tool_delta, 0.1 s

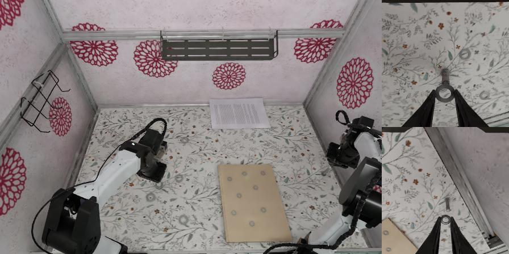R 559 782 460, 12 97 21, 86 1 -51, 18. L -140 779 406, 8 97 22, 93 0 -36, 36. Camera 882, -1 77 64, 100 1 0

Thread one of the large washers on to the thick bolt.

R500500501500500500493 L504501500500502500494
